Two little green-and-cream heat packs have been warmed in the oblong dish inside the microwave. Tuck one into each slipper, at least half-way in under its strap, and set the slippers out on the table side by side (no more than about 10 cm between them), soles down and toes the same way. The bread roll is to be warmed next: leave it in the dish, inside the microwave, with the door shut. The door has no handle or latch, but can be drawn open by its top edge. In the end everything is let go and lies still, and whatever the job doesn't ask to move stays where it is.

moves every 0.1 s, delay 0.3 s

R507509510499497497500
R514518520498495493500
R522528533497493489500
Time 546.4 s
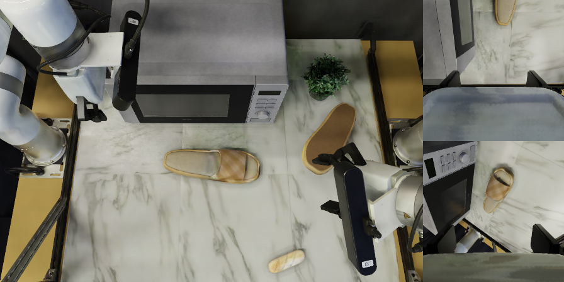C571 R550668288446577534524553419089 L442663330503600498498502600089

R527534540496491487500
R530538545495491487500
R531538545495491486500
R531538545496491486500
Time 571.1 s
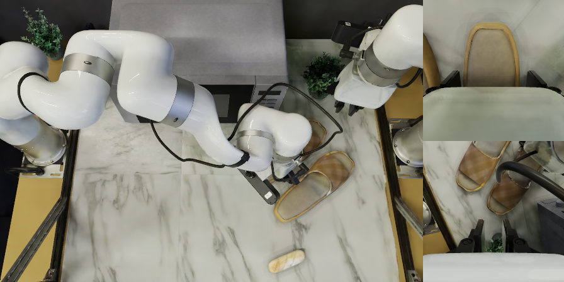C571 R576685335499600500403499526022 L540741315499600500564501423088

L485441523499515498486
L479443527500515500500
L479444525500516500500
L480443526500516499500
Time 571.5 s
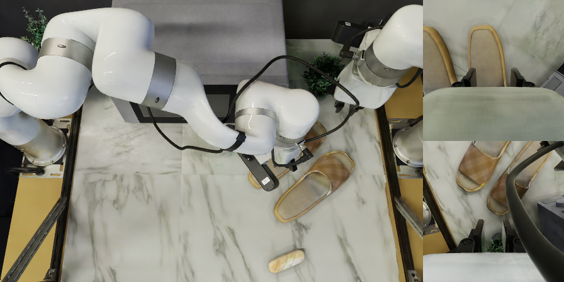C571 R576685335499600500403499526022 L538720318499600500557500418049

L480443526500516499500
L480443526500516499500
L480443526500516499500
L482451524500515499500
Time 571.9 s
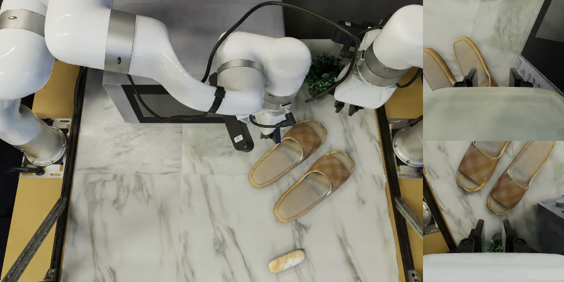C571 R576685335499600500403499526022 L527693330499600500531501405045

L484461523500514499500
L490493515500509499500
L496519506
L495525501
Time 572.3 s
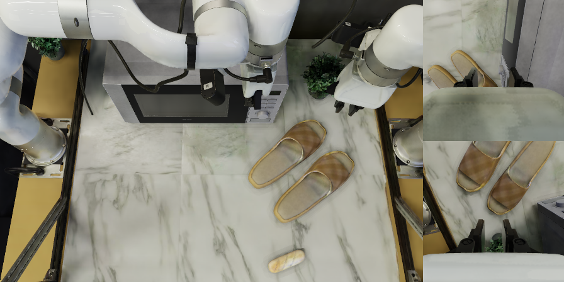C571 R576685335499600500403499526022 L518672341499600500506500400045

L496515501
L499507501
L499506500
L500504500
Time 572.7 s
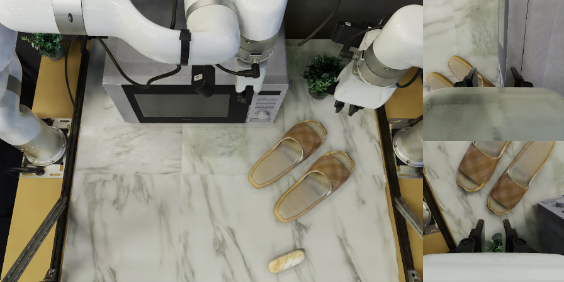C571 R576685335499600500403499526022 L517677343500600501501501400045

L500505500
L500503500
hold
hold
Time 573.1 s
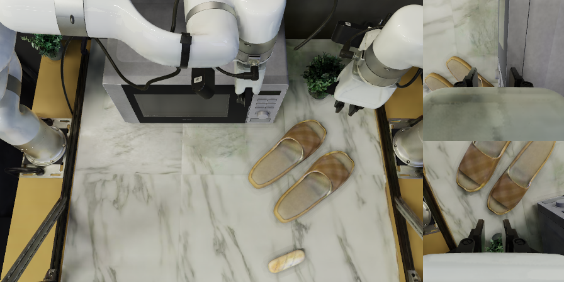C571 R576685335499600500403499526022 L516679344500600501501501400045

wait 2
L498501492500503500500
L497501484500506500500
L497501480500507501500
L496501481500507501500
L498495489500505500500
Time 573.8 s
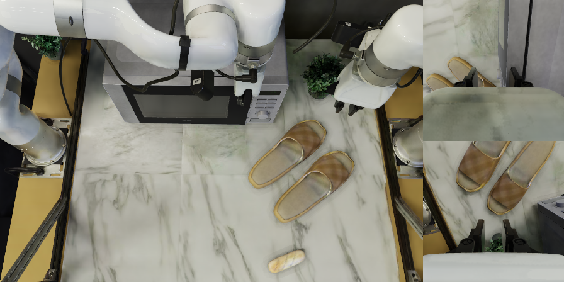C571 R576685335499600500403499526022 L516679341500600501498501400045

L499488497
L502490511
L504495521
L502499514
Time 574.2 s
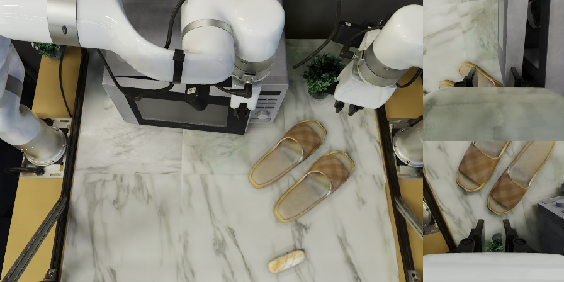C571 R576685335499600500403499526022 L515678335499600500489500401045

L502499503
L501498500
hold
hold
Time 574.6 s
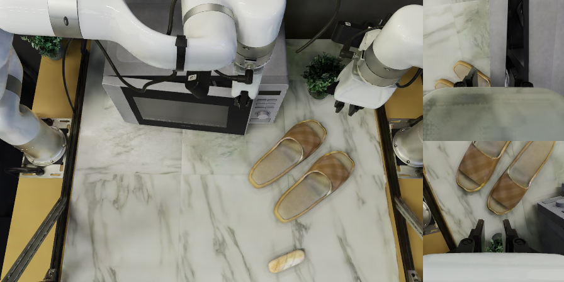C571 R576685335499600500403499526022 L516676341500600501490501401045

L501509501
L501519502
L495520489500505501500
L493514476500509501500
L488506457500515500500
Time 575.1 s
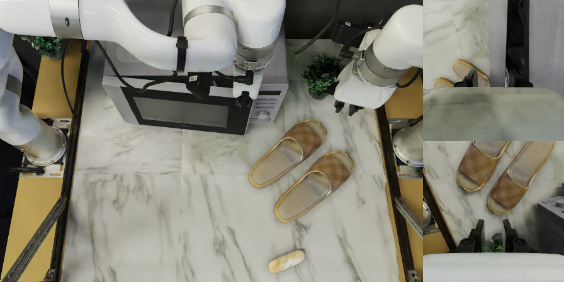C571 R576685335499600500403499526022 L516678341501600501489501401045

L482502444500521500500
L475500440500522500500
L472500443500521500500
L466499447500522500500
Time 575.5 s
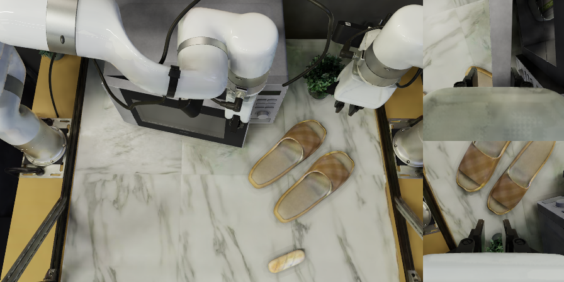C571 R576685335499600500403499526022 L513683327500600501471501404045

L462499449500522500500
L457500453500522500500
L454500456500522500500
L450500461500521501500
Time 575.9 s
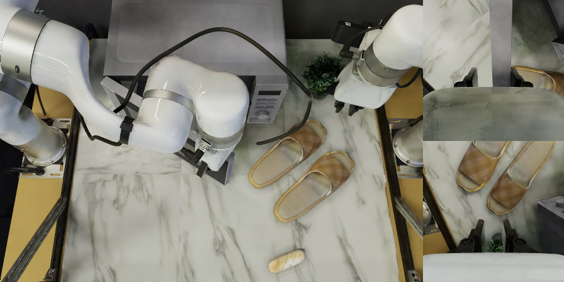C571 R576685335499600500403499526022 L500683302500600500441501419045

L447500465500522500500
L444500470500522500500
L441500474500522500500
L439500480500522500500
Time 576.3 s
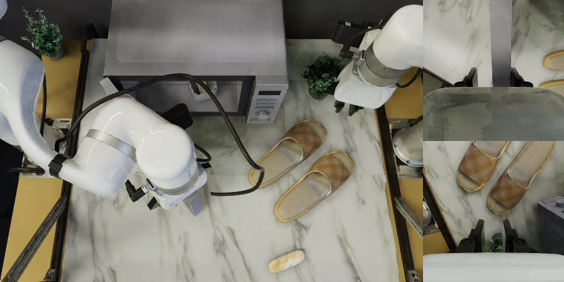C571 R576685335499600500403499526022 L480683283500600500417500444045

L438500484500521500500
L439500490500521500500
L441500495500521500500
L456500498500515500500
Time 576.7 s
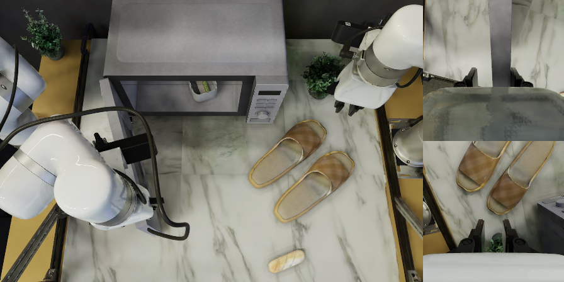C571 R576685335499600500403499526022 L455683272500600500403500475045

L470501500500510500500
L485501501500505500500
L496500501
hold
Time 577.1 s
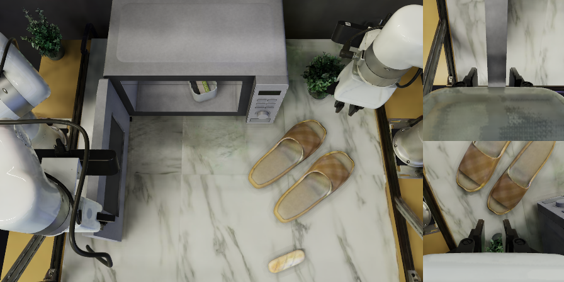C571 R576685335499600500403499526022 L434683269500600500400500501045

hold
hold
L501488500
L501476500
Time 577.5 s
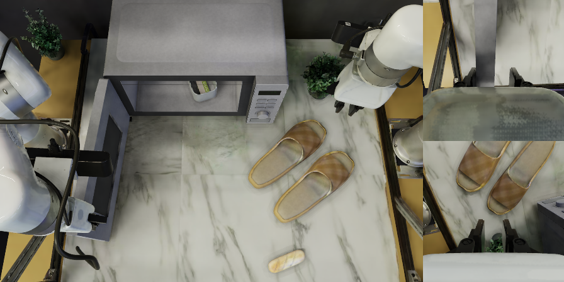C571 R576685335499600500403499526022 L431683269500600500400500504045

L513472509505499499540
L523476521511498499540
L533497531517498500532
L540516538521497501513
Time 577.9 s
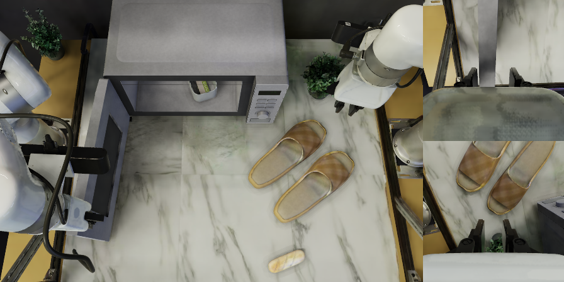C571 R576685335499600500403499526022 L432677271499600503400499503051

L540526541523497502500
L540525541523498502500
L540525541523497502500
L540525541523497501500
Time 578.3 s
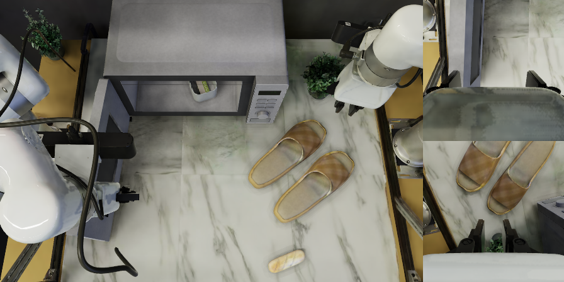C571 R576685335499600500403499526022 L444677284499597526400499500088

L540526542522497502500
L539526542522497502500
L540525541523497502500
L540526541523498502500
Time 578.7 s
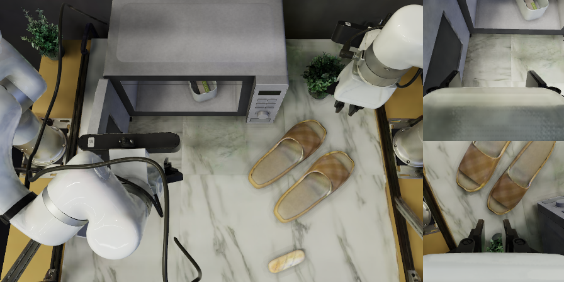C571 R576685335499600500403499526022 L464688305496579561400498495088

L540526541523498502500
L539527541523497502500
L538529541522497502500
L537529542521497502500
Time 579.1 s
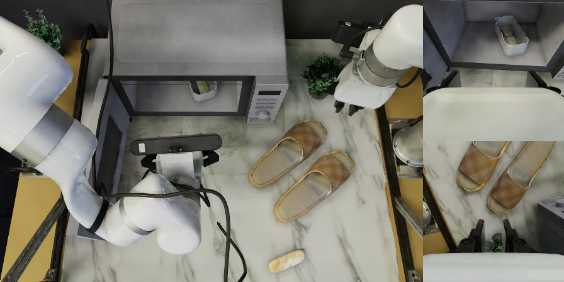C571 R576685335499600500403499526022 L481698324492553584400499491088

L520536540515498501500
L504542538510499501500
L494532528505499502500
L489524518
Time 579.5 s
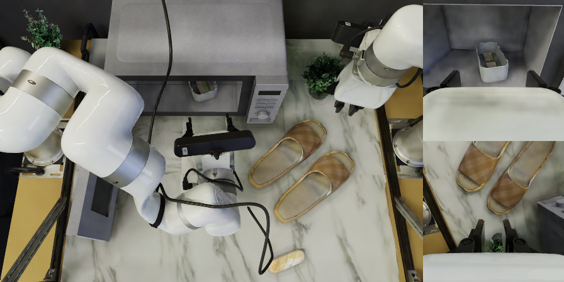C571 R576685335499600500403499526022 L496709343488524596401501487088

L494510508
L497503503
hold
hold
